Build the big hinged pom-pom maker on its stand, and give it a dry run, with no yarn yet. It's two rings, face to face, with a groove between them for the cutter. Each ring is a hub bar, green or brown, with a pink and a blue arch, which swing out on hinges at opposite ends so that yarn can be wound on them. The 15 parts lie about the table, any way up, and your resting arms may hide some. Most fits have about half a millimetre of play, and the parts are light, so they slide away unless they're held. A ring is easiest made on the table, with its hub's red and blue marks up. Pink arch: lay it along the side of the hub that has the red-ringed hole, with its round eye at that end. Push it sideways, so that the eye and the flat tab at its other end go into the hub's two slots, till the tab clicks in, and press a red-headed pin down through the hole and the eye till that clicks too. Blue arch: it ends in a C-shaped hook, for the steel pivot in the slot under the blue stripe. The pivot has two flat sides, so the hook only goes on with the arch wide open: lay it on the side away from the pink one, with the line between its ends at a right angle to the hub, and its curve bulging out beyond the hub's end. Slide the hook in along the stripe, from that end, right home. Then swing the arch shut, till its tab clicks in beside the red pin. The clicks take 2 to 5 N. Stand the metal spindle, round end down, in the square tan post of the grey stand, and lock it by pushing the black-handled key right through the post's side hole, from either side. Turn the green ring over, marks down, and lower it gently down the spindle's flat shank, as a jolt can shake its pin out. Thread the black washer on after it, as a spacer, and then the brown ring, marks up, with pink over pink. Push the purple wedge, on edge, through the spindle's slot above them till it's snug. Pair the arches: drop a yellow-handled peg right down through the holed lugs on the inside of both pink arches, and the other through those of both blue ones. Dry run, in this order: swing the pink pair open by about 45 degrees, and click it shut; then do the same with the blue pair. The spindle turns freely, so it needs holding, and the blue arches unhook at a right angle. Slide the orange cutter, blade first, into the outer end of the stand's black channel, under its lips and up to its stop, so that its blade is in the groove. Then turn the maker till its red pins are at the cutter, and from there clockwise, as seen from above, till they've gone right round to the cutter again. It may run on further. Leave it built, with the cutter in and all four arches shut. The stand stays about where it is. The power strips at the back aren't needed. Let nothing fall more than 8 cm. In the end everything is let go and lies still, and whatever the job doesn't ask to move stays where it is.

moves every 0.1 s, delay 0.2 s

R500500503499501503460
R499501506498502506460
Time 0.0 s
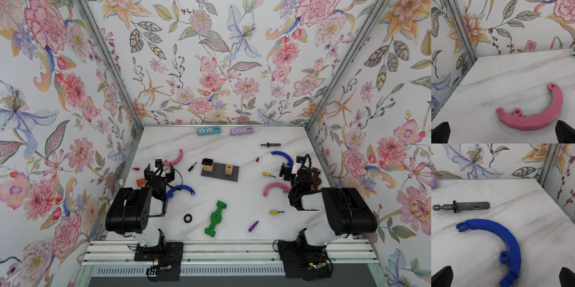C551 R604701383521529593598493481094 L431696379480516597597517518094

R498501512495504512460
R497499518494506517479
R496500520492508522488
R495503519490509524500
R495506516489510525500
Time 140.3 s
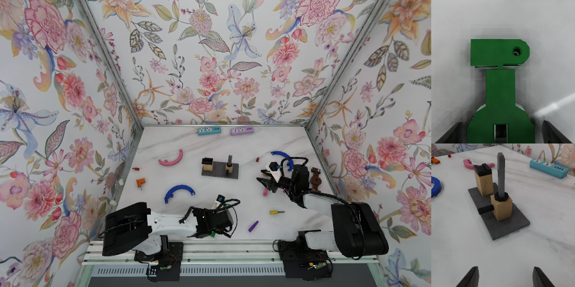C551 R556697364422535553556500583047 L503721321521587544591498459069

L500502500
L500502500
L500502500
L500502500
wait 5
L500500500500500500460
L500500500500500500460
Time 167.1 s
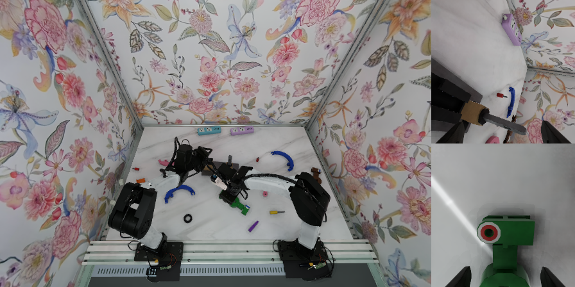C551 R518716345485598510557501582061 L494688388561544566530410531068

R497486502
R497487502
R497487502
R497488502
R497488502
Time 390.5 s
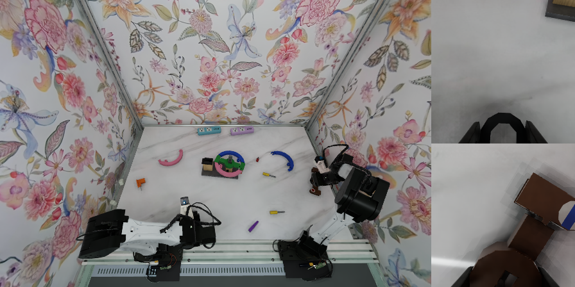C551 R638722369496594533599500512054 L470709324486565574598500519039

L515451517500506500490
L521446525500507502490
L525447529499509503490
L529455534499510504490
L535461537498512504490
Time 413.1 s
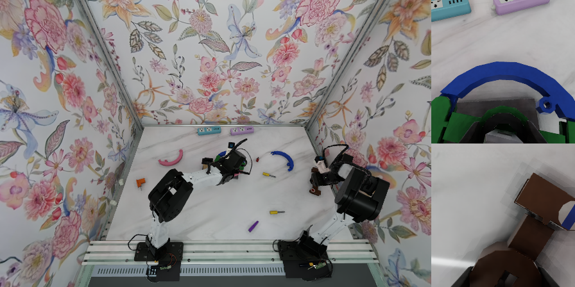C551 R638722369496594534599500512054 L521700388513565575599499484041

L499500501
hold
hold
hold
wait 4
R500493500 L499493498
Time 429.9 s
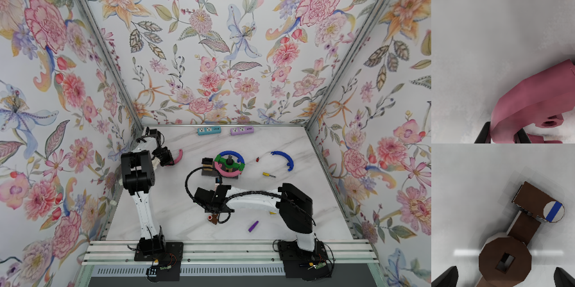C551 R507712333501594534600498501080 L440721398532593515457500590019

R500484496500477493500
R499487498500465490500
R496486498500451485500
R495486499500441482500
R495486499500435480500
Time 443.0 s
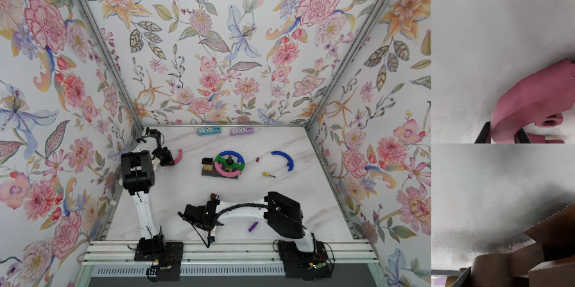C551 R494718329497586551400501492054 L440721397532593515457500590019

R498508499
R499507499
R500506499
R501505499
R501504499
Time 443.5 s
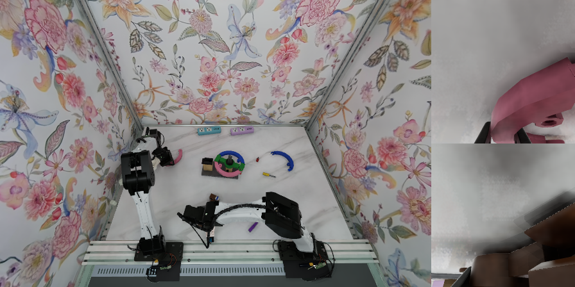C551 R494719329496586551400500492054 L440721397532593515457500590019

R501504499
R502504499
R502504499
R502504499
R502504499
R502504499
R502504499
R502504499
R502504499
R502503499
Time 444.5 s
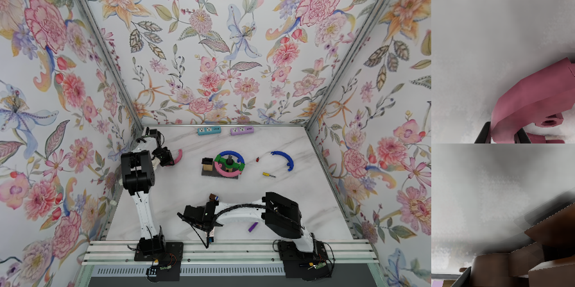C551 R493720329496586551400500492054 L440721397532593515457500590019

hold
hold
hold
hold
R500499500500499500514
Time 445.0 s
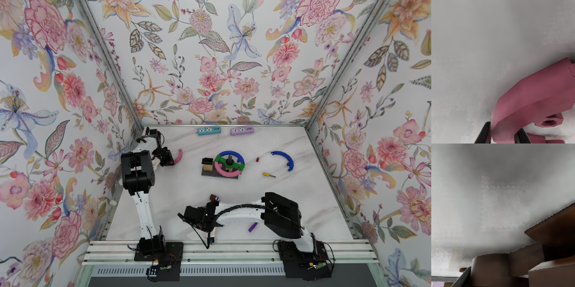C551 R494721329496586551400501492054 L440721397532593515457500590019

R500499500500499500506
R500500500500500500505
hold
hold
hold
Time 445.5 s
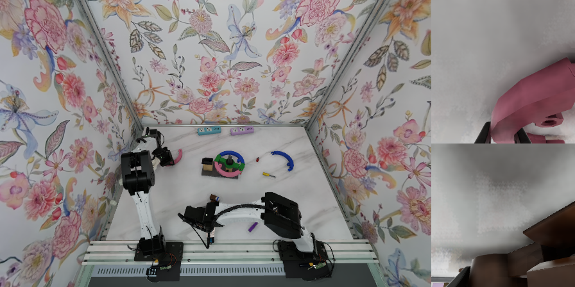C551 R494721329496586551400500492060 L440721397532593515457500590019

hold
R500499500500499500460
R500499500500499500460
R500499500500500500460
R500499500500500500460
R500499500500500500460
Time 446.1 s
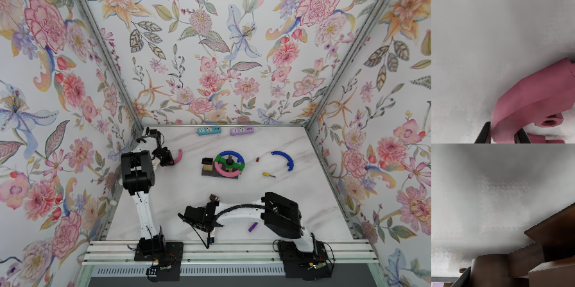C551 R494721329496586551400500492054 L440721397532593515457500590019

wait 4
L500494500
L501487500
L501475498500501500490
L501464496500503500490
L502463493502510500490
L502464493505516501490
L502469491507522501490
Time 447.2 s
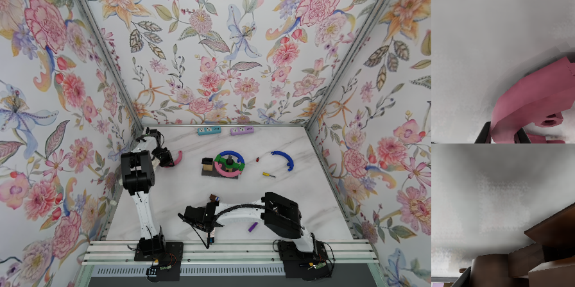C551 R494721329496586551400500492054 L440720394533594509458506590018

L503473490508526500490
L503477490509528500490
L504479490509529499490
L505480489509529499490
L505483487508530499490
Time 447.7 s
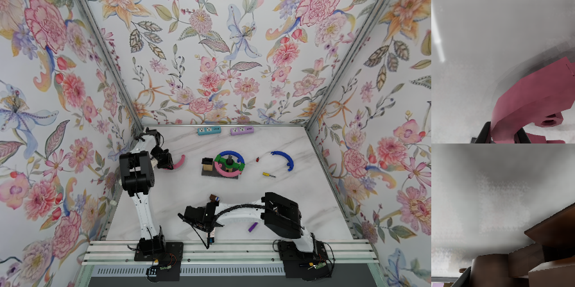C551 R494721329496586551400500492054 L441716387535594498482508598018

L505484486507530499490
L505485487507530499490
L506486487507530500490
L506486487507530500490
L506486488507531500490
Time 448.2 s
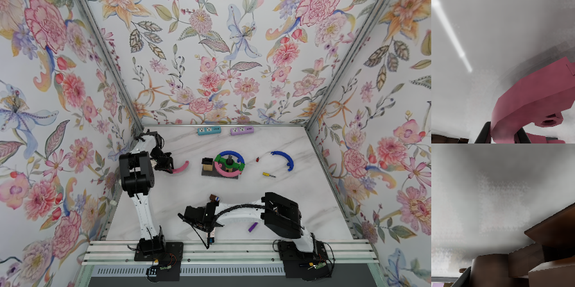C551 R494721329496586551400500492054 L442715380536592489512507599018

L505486489507531500490
L505487490507530500490
L505487489507530500490
L505487490507530500490
L505487490507530500490
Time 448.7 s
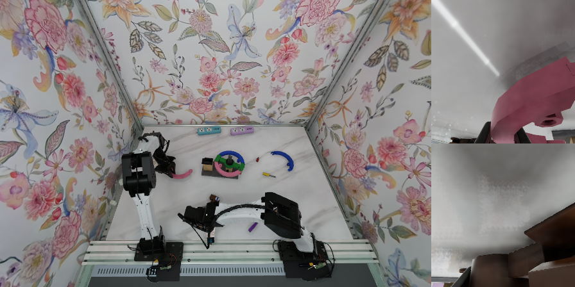C551 R494721329496586551400500492054 L445715373532592476548506587018

L505488491507530500490
L506488491506530499490
L506488491506530499490
L506489491506530499490
L507489491506530500490
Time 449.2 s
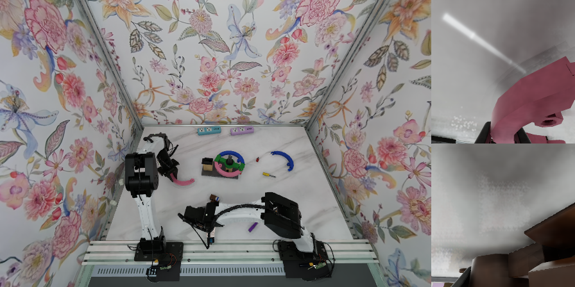C551 R494721329496586551400501492054 L448715367524591467575504566018

L507489492506529499490
L508489492507529499490
L507489492506529499490
L508489492506529499490
L509490494507529499490
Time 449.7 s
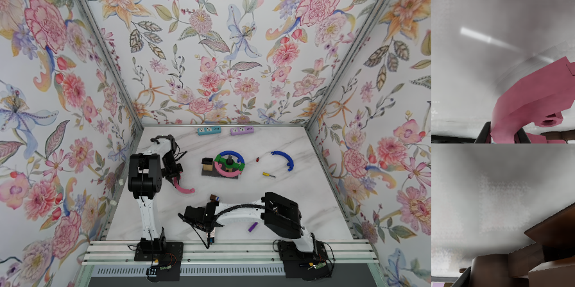C551 R494721329496586551400501492054 L451715361514591461592503539018

L510491492506529499490
L510491493507529499490
L511492495507529498490
L512493496507529498490
L513493496508529497490
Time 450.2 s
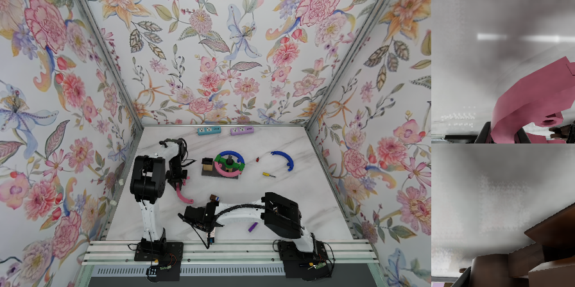C551 R494721329496586551400501492054 L455714353499590457600502502018

L515494496508528497490
L516494495508528497490
L517494496508528497490
L518497496507525497490
L519499498507522497490
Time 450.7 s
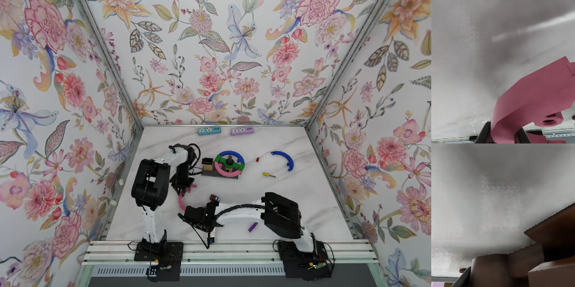C551 R494721329496586551400501492054 L460714345486590460595500467018

L515499504507515497490
L514501508508509496490
L514502510508505496490
L514503510508503497490
L515503510507503497490
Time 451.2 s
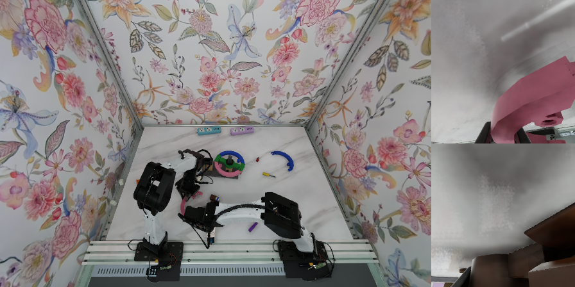C551 R494721329496586551400501492054 L465715341478590463586499448018

L514503510507502497490
L513504509506500497490
L512505508505499497490
L513506508505499497490
L512505508504499498490
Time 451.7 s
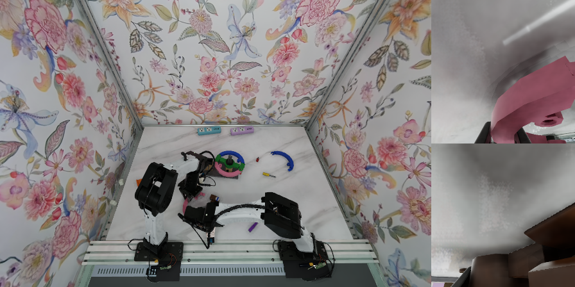C551 R494721329496586551400501492054 L468717341478591466583500445018

L510504508504499498490
L508503508504499498490
L508502509504499498490
L507502508504499498490
L507501508504499498490
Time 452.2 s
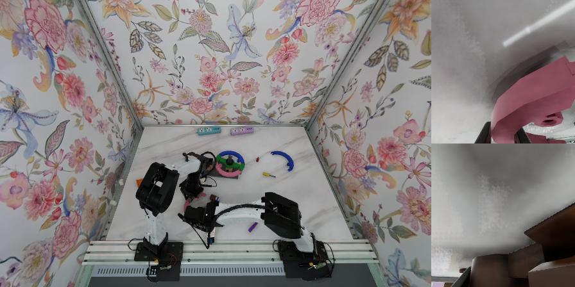C551 R494721329496586551400501492054 L469718341478592467583501445018

L508501508503499497490
L508501508503499497490
L507501508503499497490
L507501508503499498490
L507501508504499498490
L507501508503499498490
L507501508503499498490
L507501508503500498490
L507501508503500498490
L507501508504500498490
L507501508503500497490
L507501508503499497490
L508501508503499497490
L507501508503500498490
L507501508504500498490
L507501508503500498490
L507501508503499497490
L507501508503499497490
L507501508503500497490
L507501508504500498490
L507501509504500498490
L507501509503500498490
L508501508503500497490
L508501508503499497490
L508500508503500497490
L507500509504500497490
L507500509504500498490
L507500509504500498490
L507500509504500497490
L508500508503500497490
L508500508503499497490
L508500508504500497490
L507500509504500497490
L507500509504500498490
L507500509504500497490
L507500508503500497490
L508500508503500497490
L508500508504500497490
L507500509504500498490
L507500509504500498490
L507500508503500497490
L508500508503500497490
L508500508503500497490
L507500508504500497490
L507500509504500498490
L507500509504500498490
L507500508504500497490
L508500508503499497490
L508500508503499497490
L508500508503500497490
L507500509504500498490
L507500509504500498490
L507500508504500498490
L508500508503500497490
L508500508503499497490
L508500508503499497490
L507500509504500497490
L507500509504500498490
L507500509504500498490
L507500508503500497490
L508500508503499497490
L508500508503499497490
L507500508504500498490
L507500509504500498490
L507500508504500498490
L508500508503500497490
L508500508503499497490
L508500508503499497490
L507500508504500497490
L507500509504500498490
L507500509504500498490
L507500509503500497490
L508500508503499497490
L508500508503500497490
L507500509504500498490
L507500509504500498490
L507500509504500497490
L502495511503499497490
L497490513503499497490
L495487514503500497490
L494484515504500497490
L501488514505501497490
L507493511505501497490
L511496510506501497490
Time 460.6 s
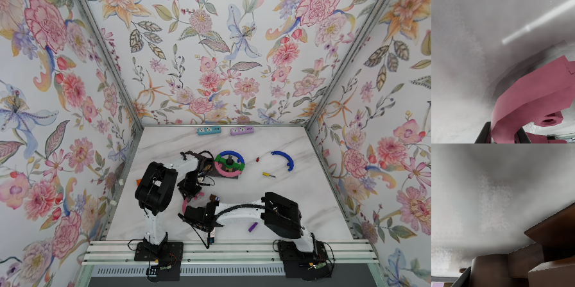C551 R494721329496586551400500492054 L467717341478591465584500446018

L512498509506501497490
L512499509506501497490
L513501509506500497490
L513503508505499497490
L513504507505499497490
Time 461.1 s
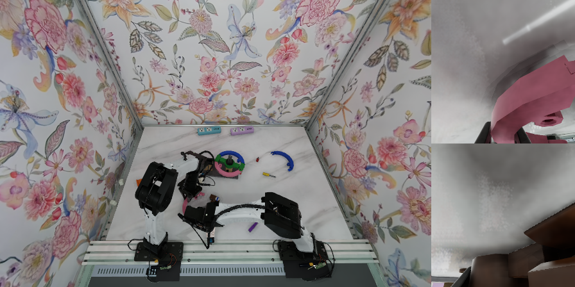C551 R494721329496586551400500492054 L467717341478591466584500445018

L511503507504499497490
L509502507504499497490
L508501508504499497490
L508501508504499497490
L508501508504499497490
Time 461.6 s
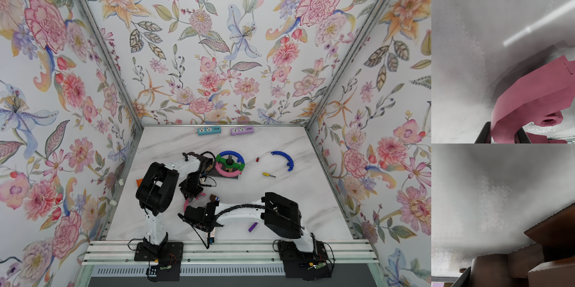C551 R494721329496586551400500492054 L469718341477592467583500445018

L508501508504499498490
L508501508504499498490
L508501508504499498490
L508501508504499497490
L507501508503499497490
L506500507503499498490
L506500506503499498490
L506500506503499498490
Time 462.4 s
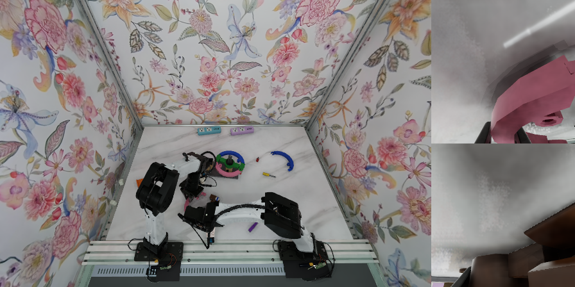C551 R494721329496586551400500492054 L469718341478592468583501445018

L506500506502500498490
L506500506502500498490
L506500506502500498490
L506500506502500498490
L506500506502500498490
L506500506502500498490
L506500506502500498490
L505499506502499498490
L504499505
L503499503
